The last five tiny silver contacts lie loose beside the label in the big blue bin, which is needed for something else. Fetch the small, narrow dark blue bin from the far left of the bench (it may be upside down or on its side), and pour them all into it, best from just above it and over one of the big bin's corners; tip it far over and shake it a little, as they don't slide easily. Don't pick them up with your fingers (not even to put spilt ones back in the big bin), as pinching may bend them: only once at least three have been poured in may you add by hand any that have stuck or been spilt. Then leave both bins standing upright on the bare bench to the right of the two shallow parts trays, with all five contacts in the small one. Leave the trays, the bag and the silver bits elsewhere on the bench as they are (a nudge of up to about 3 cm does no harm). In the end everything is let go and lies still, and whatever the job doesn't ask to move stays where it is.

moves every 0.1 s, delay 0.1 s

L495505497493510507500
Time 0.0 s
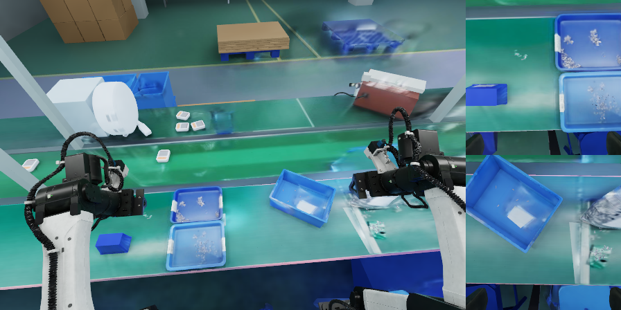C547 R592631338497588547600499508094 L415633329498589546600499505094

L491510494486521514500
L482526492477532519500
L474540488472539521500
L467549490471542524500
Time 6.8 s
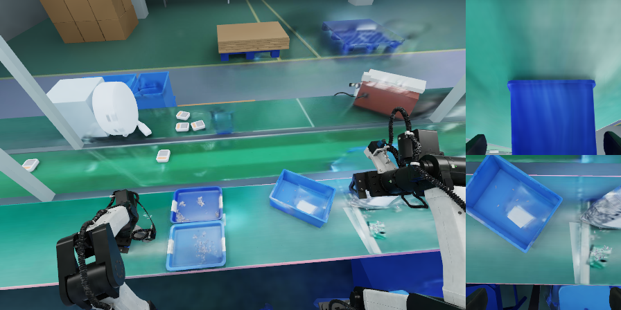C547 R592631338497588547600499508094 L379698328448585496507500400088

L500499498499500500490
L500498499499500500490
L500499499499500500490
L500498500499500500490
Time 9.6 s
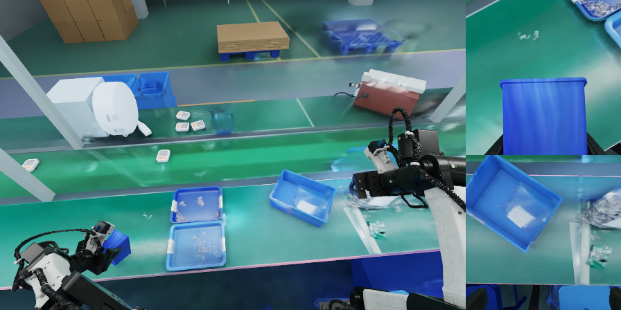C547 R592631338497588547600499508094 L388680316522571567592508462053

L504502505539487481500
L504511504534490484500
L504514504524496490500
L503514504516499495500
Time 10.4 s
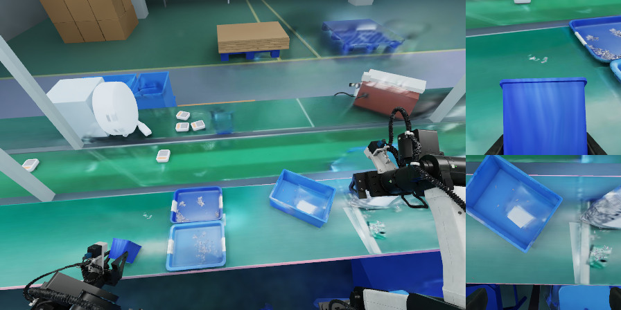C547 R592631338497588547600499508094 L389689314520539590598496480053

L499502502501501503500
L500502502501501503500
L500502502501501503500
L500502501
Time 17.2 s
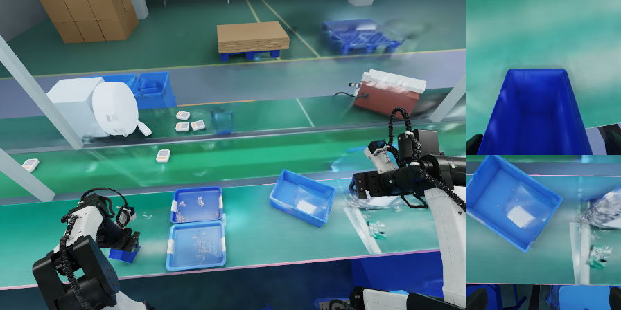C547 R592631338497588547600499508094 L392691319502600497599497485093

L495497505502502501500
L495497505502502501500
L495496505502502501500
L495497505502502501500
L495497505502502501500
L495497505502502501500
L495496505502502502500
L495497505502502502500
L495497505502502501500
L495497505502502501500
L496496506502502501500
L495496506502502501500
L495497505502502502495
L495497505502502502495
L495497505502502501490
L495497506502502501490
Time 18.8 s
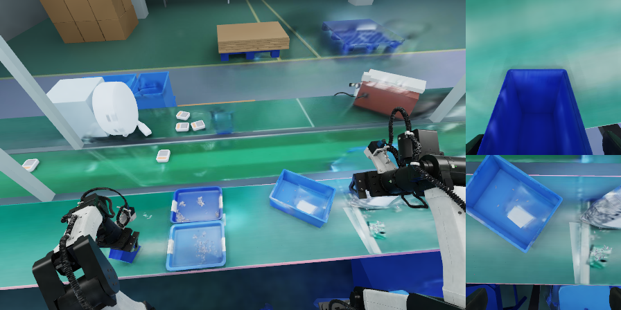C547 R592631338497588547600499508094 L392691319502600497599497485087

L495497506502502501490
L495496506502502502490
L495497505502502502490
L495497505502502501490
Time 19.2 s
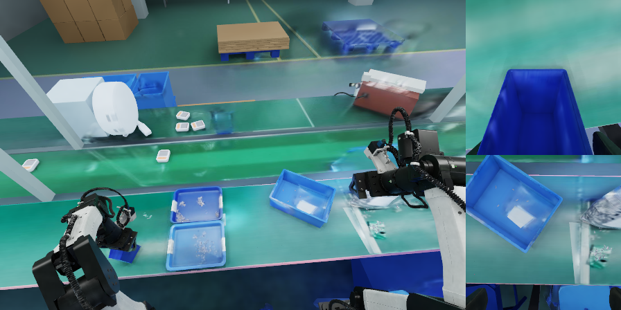C547 R592631338497588547600499508094 L392691319502600497599497485072

L495497505502501501490
L496496506502502501490
L496496506502502502490
L495496505502501501495
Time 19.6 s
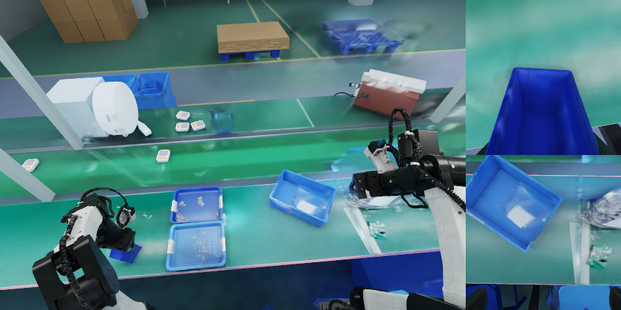C547 R592631338497588547600499508094 L392691319502600497599497485062

L495497505502501501495
L504478509505499501495
L512459513509498500505
L530450522520495500500
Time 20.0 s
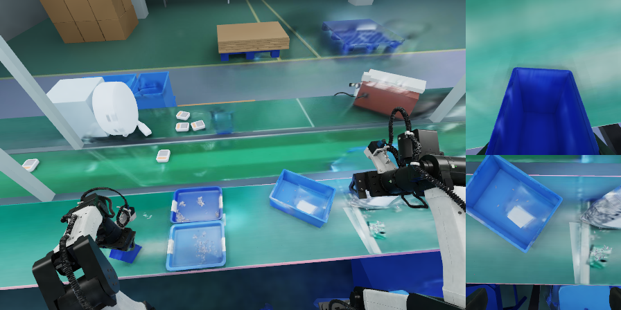C547 R592631338497588547600499508094 L392690319502600498599498485062

L548448528530493499500
L564454530535492497500
L569464532535491495500
L565469537536489497500
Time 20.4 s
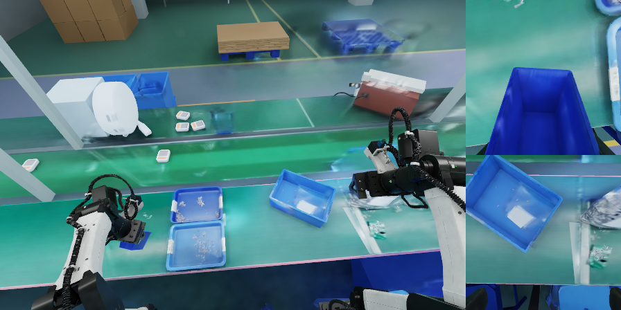C547 R592631338497588547600499508094 L407677324499598521599504486062

L560469542537486499500
L560468543539485498500
L560466545541483496500
L562471544540483494500
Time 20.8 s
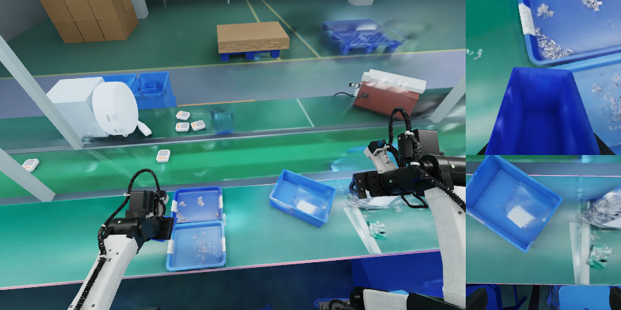C547 R592631338497588547600499508094 L432673331500588547599506488062

L564473545540482493500
L564474544540482491500
L565474543540482490500
L564477540540483489500
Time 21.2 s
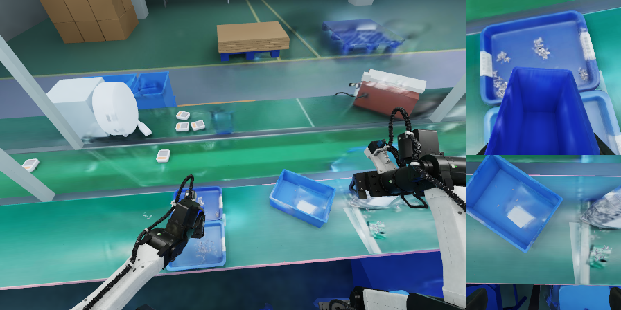C547 R592631338497588547600499508094 L457673337499573569599508493062

L565477537541483488500
L566473536541484485500
L569468536542484482500
L568472534541486483500
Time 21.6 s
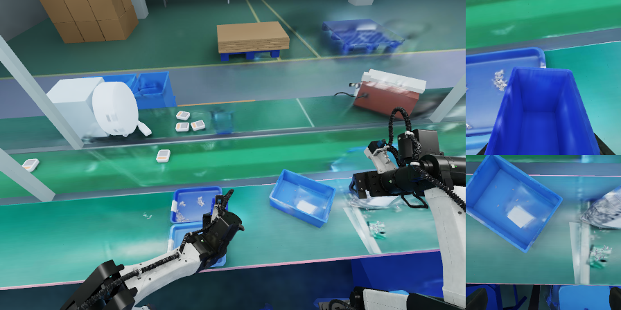C547 R592631338497588547600499508094 L481678343497553585600509499062

L570474533541487484500
L562489527536489485500
L553504521532490487500
L535509516523491488500
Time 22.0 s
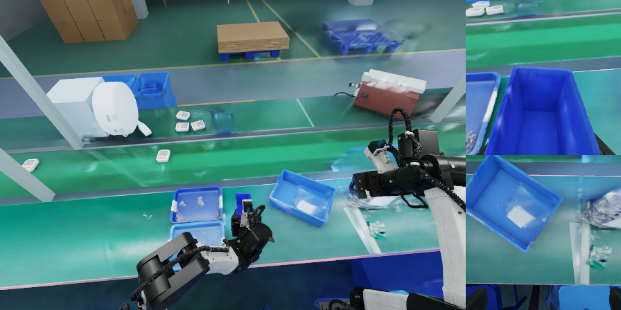C547 R592631338497588547600499508094 L504686350495528596600505504062

L523509513516493489500
L512499510512494489500
L508496508510495489500
L503503504504498495500
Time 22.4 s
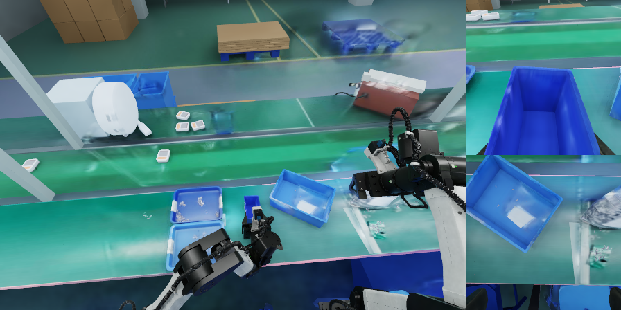C547 R592631338497588547600499508094 L511696353493518598600502507062

L501510502498501501500
L500510501497502503500
L501509501498502503500
L501509501498502503500
L501509501498502503500
L501509501498502502500
L502509500498502502500
L501509500498502502500
L501509500498502503500
L501509501498502503500
L501509501498502503500
L501509500498502502500
L501509500498502502500
L501509500498502502500
L501509501498502503500
L501509500498502503500
L501509500498502502500
L501509500498502502500
L501509500498501502500
L501509500498502503500
L501509500498502503500
L501509500498502503500
R496503500497509511494 L501509500498502502532
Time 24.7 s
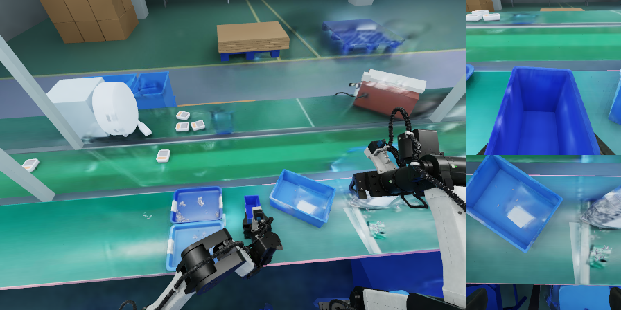C547 R592631338497588547600499508094 L511696353493517598600500507062

R492506499493519522494 L501509500498502502532
R488516500489529533489 L501507500499501502519
R485524499485535539492 L500504500
R482526502485538540490 L500502500
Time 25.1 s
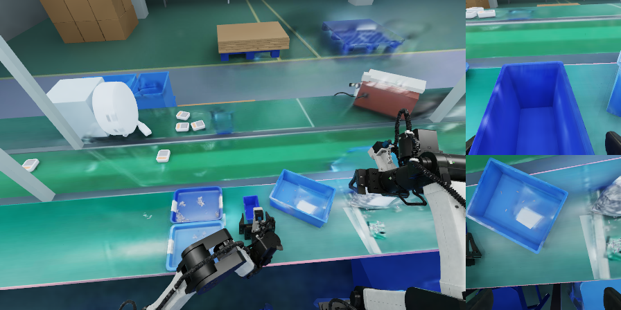C547 R591634339489589544598517490083 L512698353495519598600502505093

R480527505484539541494
R479526509484540540491 L495497484501497500500
R480524512484540539494 L491494467500496500500
R480525512481540538491 L486481452497501496500
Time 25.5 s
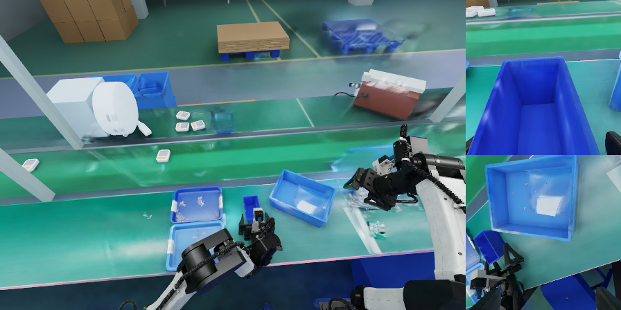C547 R587643339472589536576543451072 L511701351495521598600505504093

R480526511479540538494 L486459447495506488500
R479528510477540537491 L472446457492511482500
R479529509475540536494 L465441471490513476500
R478529510473539536491 L456448479487516475500
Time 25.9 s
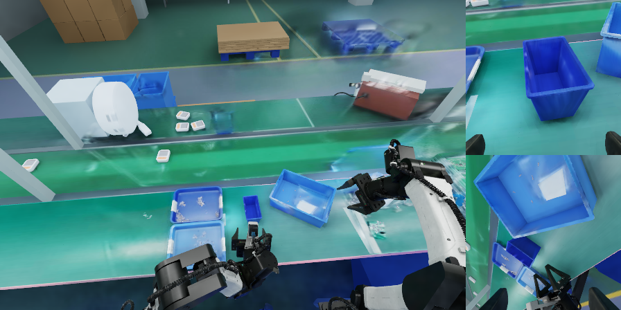C547 R582653341457585531534547418061 L505692334506529595600501493093

R478530510471539536493 L455456483485518475500
R476531509469537535490 L456462484484522476500
R475532508468536534493 L460465482483526476500
R476529507471530529493 L462460483485531476500
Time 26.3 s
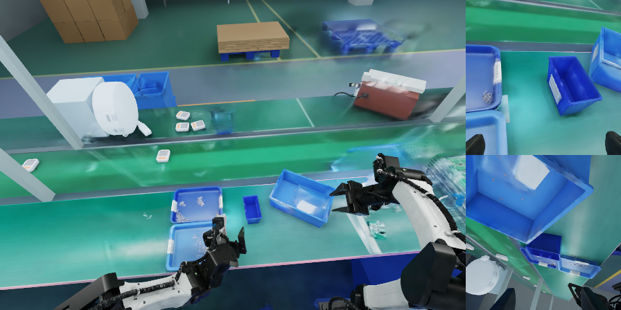C547 R577664343443578526489524404049 L486676329527538589595475481093

R478526506474525526500 L465455482488535476500
R480522504482515518500 L463458485488537476500
R481521502489508511500 L463459487488540475500
R489511503497503504500 L468459491492537474500
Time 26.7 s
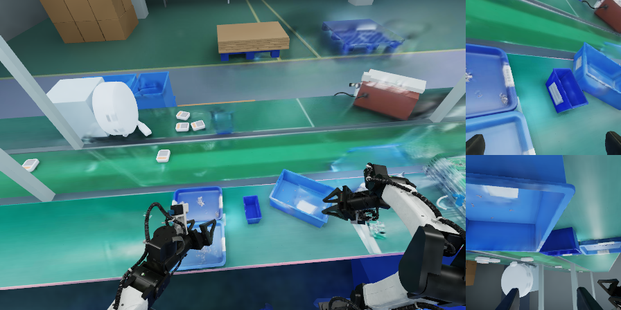C547 R573673345435572524464499407044 L464665331549539578582449474093

R497501505502501500500 L468459495496533473500
R500497504 L481469493499528477500
R499498501 L497478491503523482500
R499498499 L510484489506516491500
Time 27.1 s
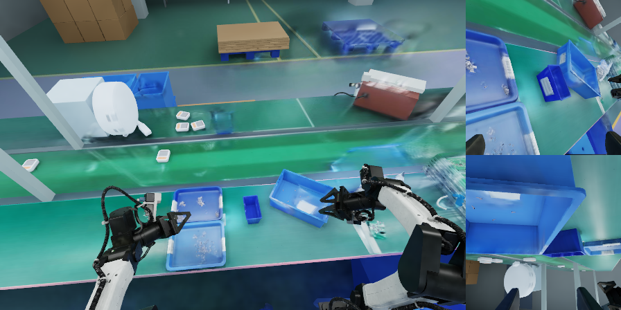C547 R572675347435571526463500407044 L449662333570536562562426473093

R499498498 L506485496508507498500
R498498497 L502485501509503501500
R498498497 L500486502508502501500
R498498497 L500486502508502501500
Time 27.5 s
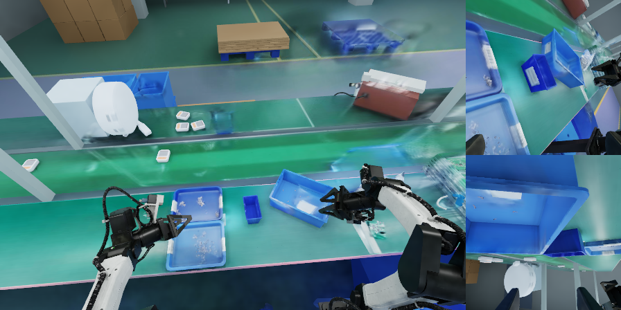C547 R572675347435571526463501407044 L451662331576532556555422469093

R498498497 L500486502508502501500
R498498497 L500486502508502501500
R498498497 L500486503508502501500
R499498497 L500486503508502501500
R499498497 L500487503508501501500
R499498498 L499488503507501501500
R499498498 L499488503507501502500
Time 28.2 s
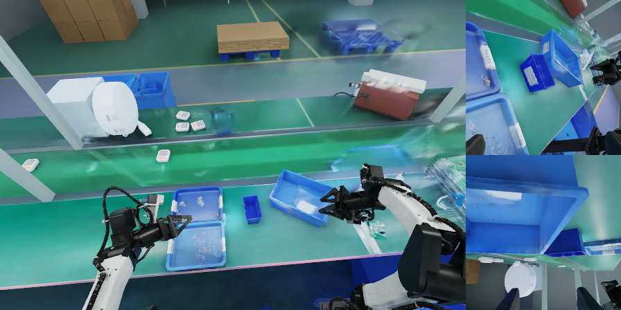C547 R572675347435571527463500407044 L451662331577532555555422468093

R499498498 L499488503507501502500
R499498498 L499488503507501501500
R498498497 L499488503507500501500
R499499497 L499488503506500501500
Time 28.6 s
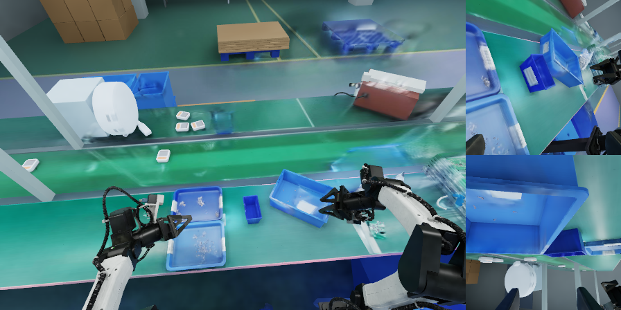C547 R572675347435571527463500407044 L451661331577531555555423467093

R499499498 L499488503506500501500
R499498498 L499489503506500501500
R499499498 L499489503506500501500
R499499498 L499489503506500501500
R499499498 L499489503506500501500
R494508495497501501500 L499489503506500501500
R489518492496501501500 L499489503506500501500
R487526492496501501500 L499492502504500501500
R489530496 L499495502
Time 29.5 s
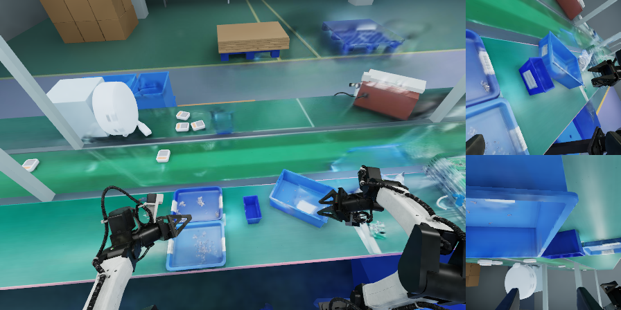C547 R570677345434571524462496407044 L451660331577530557555425464093

R492528504500501499500 L499496502
R493530507 L499496502
R493530507 L499496502
R493533506 L499496502
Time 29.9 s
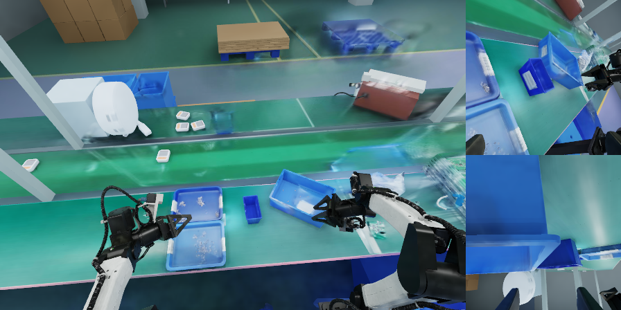C547 R566684344434571523462495408044 L451660331577530557555425464093

R493532505 L499496502
R492531506 L499497501
R493528505
R494526504500500499500
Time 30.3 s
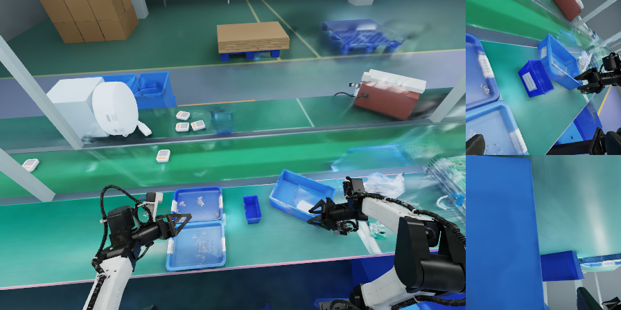C547 R564692344434572523462494408044 L451659332577529557556425463093

R498514508503500499500
R501504511506499499500
R502501509505499499500
R502502506504499499500
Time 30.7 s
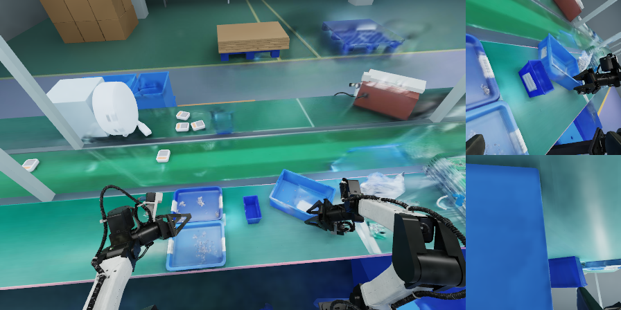C547 R563694346434572524462496408044 L451659332577529557556425463093

R501502505503499499500
R501502505503499499500
R501502505503499499500
R501502505503499499500
R501502505503499499500
R501503505
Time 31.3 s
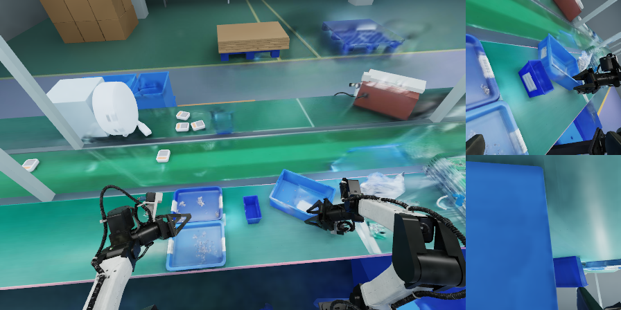C547 R563694346434571524462496408044 L451659332577529557556425463093

R501503503
R501503502
R501503501
R501503500
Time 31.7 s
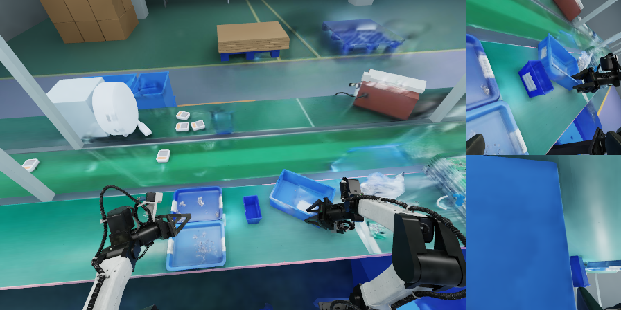C547 R563694347435571525462499407044 L451659332577529557556425463093

R501503500
R501503500
R501503500
R501503500
R501503500
R501503501
R500501501
hold
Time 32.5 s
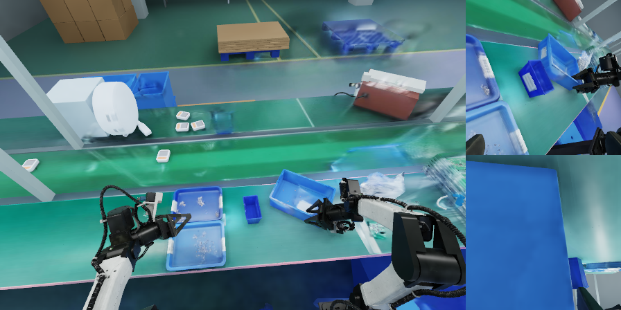C547 R563695347435572525463498407044 L451659332577529557556426463093

hold
hold
R500499501500501500460
R500499501500500500460
R500499500500500500479
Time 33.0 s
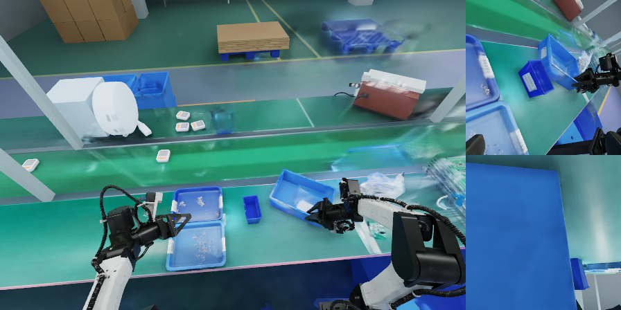C547 R564695348435572526463500407014 L451659332577529557556426463093

R498501496498500501493
R497501496498500501493
R497501496498500501493
R495482497499499503493
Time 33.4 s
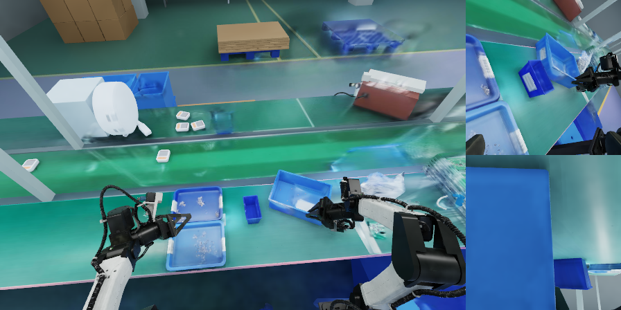C547 R564695348435571527463501407007 L451659332577529557556426463093

R493464497500498504493
R489440506507492502493
R484422512514486501494
R481422524522479497494
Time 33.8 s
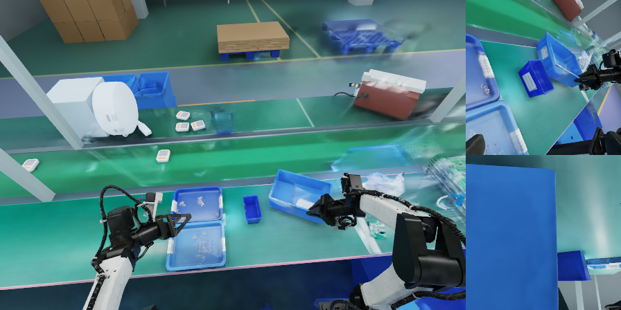C547 R564688349435572524464500407006 L451659332577529557556425463093

R480430530525475495494
R480444527525474493494
R480457524522474492494
R480468519521474491494
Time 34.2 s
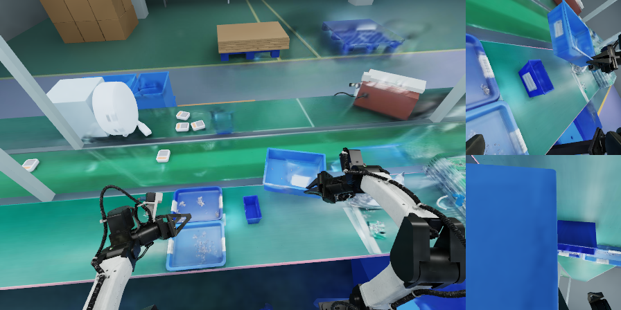C547 R559669361435571528486524404006 L451659332577529557556425463093

R481470518522473491494
R481469515524473491494
R480470514525473492494
R482473508523476493494
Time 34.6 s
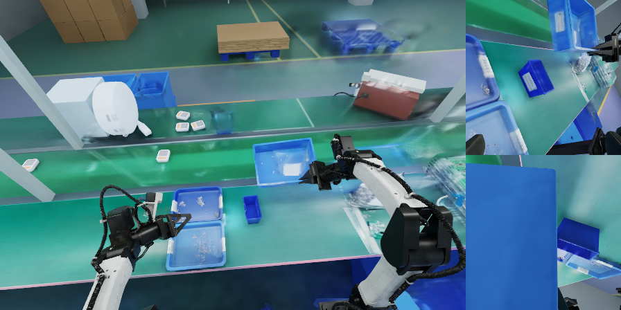C547 R554663367437573525512541409006 L451659332577529557556425463093

R484477505520479495494
R488480501517484497494
R490481500514487499494
R491482500511491500494
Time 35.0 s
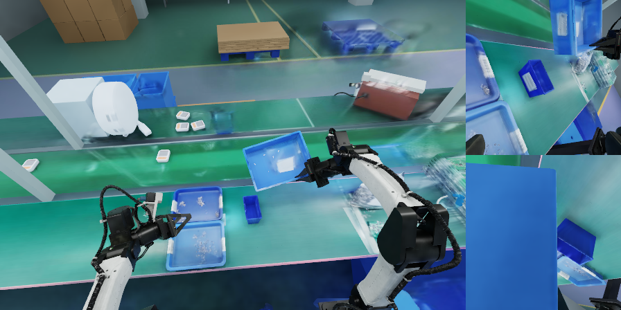C547 R552660368438574524530551420006 L451659332577529557556425463093

R492481501509493502494
R492481501508495502494
R492480502507496503494
R492480502507496503494
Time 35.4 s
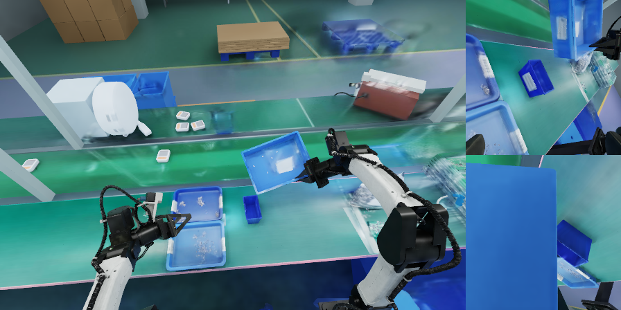C547 R552661368438575523535552422006 L451659332577529557556425463093

R492480502507496504494
R491479502507496504494
R491479503507496504494
R491479503507496504494
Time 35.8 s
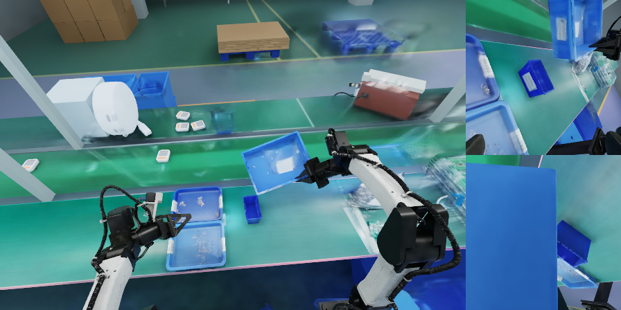C547 R552661368439575523535552422006 L451659332577529557556425463093

R491479503507496504494
R491479503507496504494
R491480503507497504494
R492482502506497504494
R493484501506497504494
R493484502506497504494
